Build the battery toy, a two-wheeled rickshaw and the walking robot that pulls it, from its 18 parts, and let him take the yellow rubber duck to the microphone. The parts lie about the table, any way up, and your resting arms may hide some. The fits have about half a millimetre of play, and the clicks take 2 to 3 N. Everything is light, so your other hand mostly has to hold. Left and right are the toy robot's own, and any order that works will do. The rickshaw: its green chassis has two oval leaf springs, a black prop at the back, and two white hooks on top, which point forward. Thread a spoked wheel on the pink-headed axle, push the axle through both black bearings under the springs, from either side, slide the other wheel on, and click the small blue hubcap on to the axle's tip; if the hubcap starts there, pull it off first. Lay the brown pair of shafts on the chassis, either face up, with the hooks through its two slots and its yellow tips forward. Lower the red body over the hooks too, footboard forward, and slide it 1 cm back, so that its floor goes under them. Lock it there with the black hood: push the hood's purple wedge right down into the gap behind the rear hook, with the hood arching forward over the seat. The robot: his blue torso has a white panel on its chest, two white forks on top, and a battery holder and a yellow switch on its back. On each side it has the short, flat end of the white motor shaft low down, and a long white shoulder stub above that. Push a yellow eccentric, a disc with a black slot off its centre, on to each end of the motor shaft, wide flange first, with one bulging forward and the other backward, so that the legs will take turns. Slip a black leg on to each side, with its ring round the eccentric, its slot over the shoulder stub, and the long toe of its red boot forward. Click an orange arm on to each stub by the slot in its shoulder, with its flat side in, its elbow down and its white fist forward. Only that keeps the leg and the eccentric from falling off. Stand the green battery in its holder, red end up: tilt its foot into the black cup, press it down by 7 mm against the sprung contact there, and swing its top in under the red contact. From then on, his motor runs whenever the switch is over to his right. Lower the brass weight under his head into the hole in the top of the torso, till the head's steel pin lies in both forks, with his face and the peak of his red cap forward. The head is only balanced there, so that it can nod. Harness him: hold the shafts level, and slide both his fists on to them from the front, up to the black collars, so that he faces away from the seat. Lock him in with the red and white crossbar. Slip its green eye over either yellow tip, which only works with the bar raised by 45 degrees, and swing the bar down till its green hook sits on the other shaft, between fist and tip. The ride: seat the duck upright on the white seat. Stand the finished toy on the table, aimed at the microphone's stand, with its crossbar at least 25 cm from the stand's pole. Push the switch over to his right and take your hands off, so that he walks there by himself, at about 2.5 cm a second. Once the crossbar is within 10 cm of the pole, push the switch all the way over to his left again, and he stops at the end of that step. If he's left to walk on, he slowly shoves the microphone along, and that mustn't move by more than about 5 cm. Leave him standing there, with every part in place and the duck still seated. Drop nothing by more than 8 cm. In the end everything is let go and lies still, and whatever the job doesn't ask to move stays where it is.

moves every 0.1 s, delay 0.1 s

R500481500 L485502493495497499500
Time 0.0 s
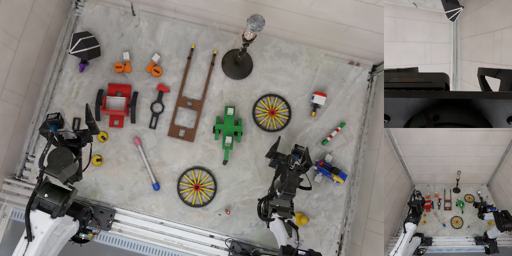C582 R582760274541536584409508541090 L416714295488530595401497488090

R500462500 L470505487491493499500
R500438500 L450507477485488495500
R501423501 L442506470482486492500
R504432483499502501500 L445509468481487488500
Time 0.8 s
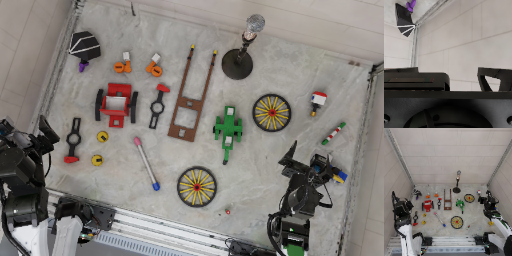C582 R585725264545530584411506546090 L386716283468552579409504460090

R512487434494507508500 L491511487491500488500
R507491446495505508500 L500506493494502492500
R504493454496503507500 L504502495497503496500
R499494466497501506500 L506499497498503498500
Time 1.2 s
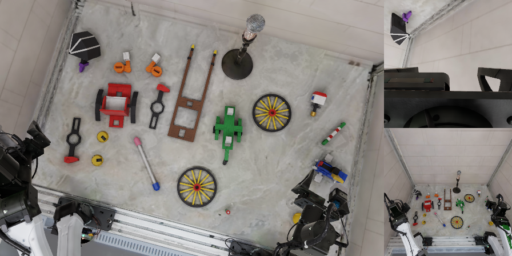C582 R591718243553534578417503556090 L381719279471562573411511456090

R498493475498500505500 L504498498
R495495487498498503500 L502498498
R495495494499497501500 L502496498
R495493498 L502496498
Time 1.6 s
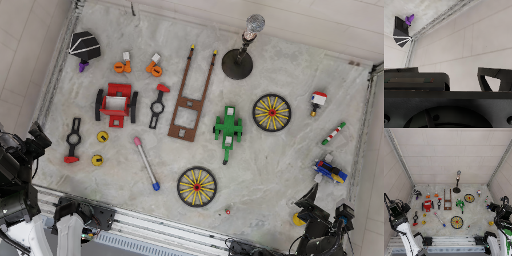C582 R592717235554539575419500558090 L382720279473563573411512457090

R496490499 L501496498
R497488499503499498500 L501496498
R498488499503499498500 L501496498
R499487499503499498500 L501496498
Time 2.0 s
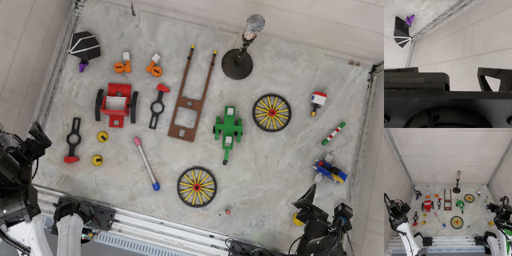C582 R591718235552540575418500557090 L382720279473563573411512457090

R499488500503499498500 L501496498
R499488500503499498500 L501496498
R499488500503499498500 L500497498
R499488500503499498500 L500497498
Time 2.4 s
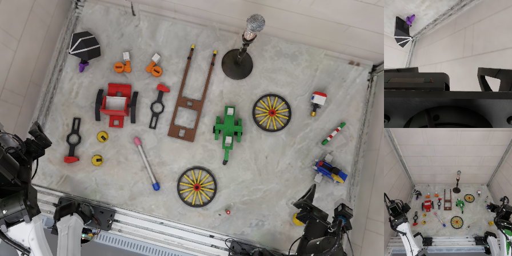C582 R591718235552540575418500557090 L382719279474563573410512457090

R499488500503500498500 L500497499
R499488499503500498500 L500497499
R499488499503500498500 L500497499
R500488499503500498500 L500497499
R500488499503500498500 L500497499
R499488499503500498500 L500498499
R499488499503500498500
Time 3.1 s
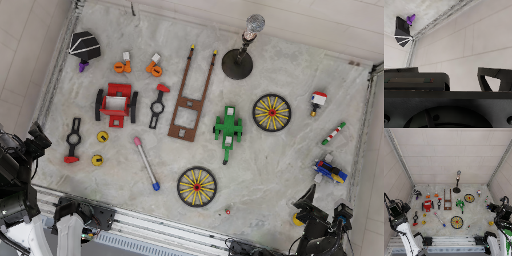C582 R591718235552540576418499557090 L382719279474563573410512457090

R499488499503500498500
R500488499503500498500
R500488499503500498500
R499488499503500498500
R499488499503500498500
R499488499503500498500
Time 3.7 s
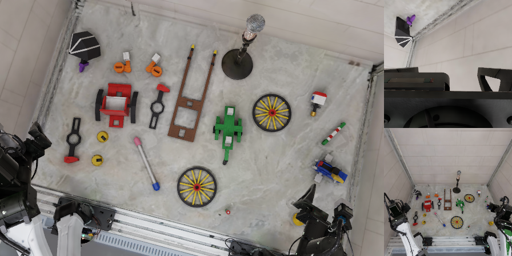C582 R591718235552540576418499557090 L382719279474563573410512458090

R499488499503500498500
R500488499503500498500
R500489499502500498500
R500492500
R500495500
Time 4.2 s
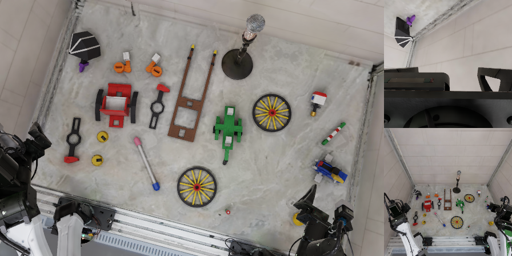C582 R591717235552539576418499557090 L382719279474563573410512457090

R500496500
R500496500
R502503504492499497500
R504510508482498496500
R506519512471496494491
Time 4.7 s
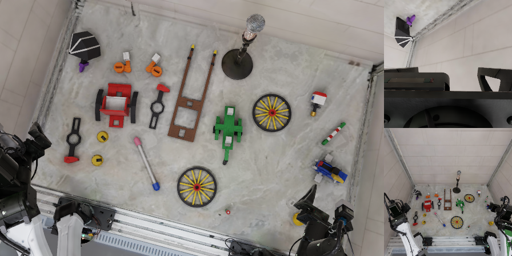C582 R591716235552539576418500557090 L382719279474563573410512458090

R508528513464495492491
R509532510461494491489
R510532506460492490494
R510528505460490489492
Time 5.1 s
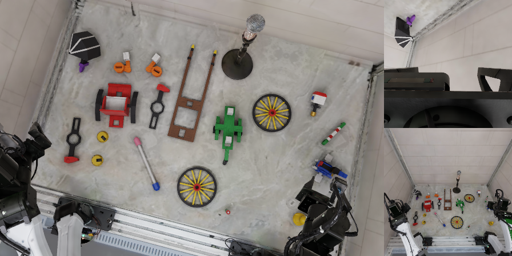C582 R593724243549562562414523546078 L382719279474563573410512458090

R509528504459488489495
R508525504460486489492
R508526503460485490494
R508527501460484491492
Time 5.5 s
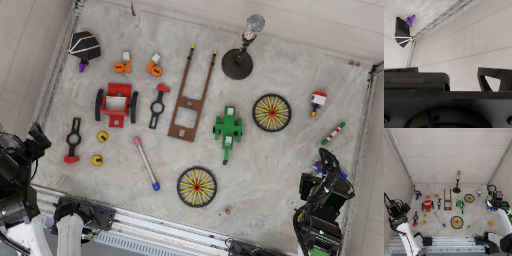C582 R595732248548576543412542525070 L382719279474563573410512458090

R507527501459482492495
R506525501459481492493
R506524501459480493495
R506524499459479494493
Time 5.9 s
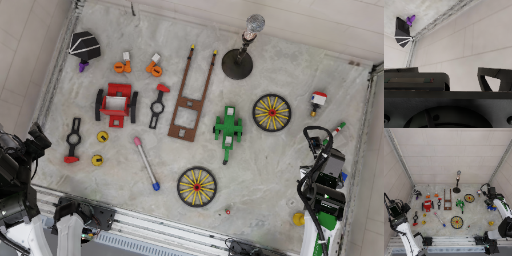C582 R597741253549585518415551488060 L382719279474563573410512458090

R507524498459479494495
R506523497458478495493
R506523497458477495495
R506521497457477496492
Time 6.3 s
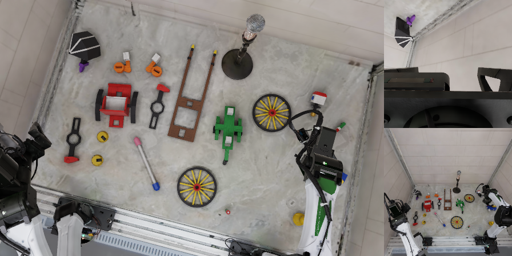C582 R599749258551586498423545454051 L382719279474563573410512458090

R506521496457476497495
R505519495458477498494
R505517493459478498500
R507516489464481499500
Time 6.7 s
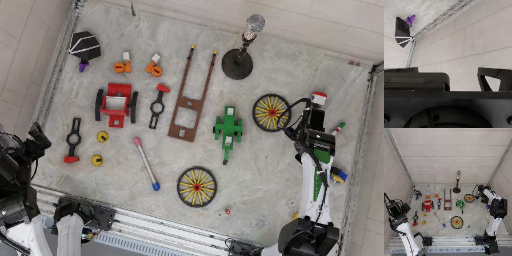C582 R601757262556581482437527427043 L382719279474563573410512458090

R510517486468484499500
R512515481476489499500
R513514481482493499500
R509509483487495499500
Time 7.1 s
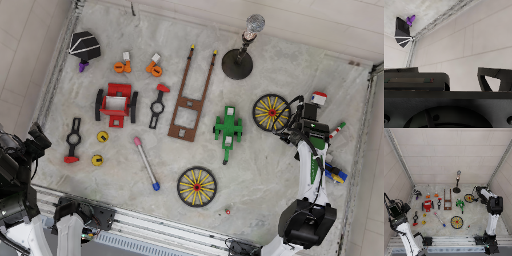C582 R603762262560575473448511415042 L382719279474563573410512458090

R507508483489497500500
R504506485490498500500
R502505486490498500500
R501504485490499500500
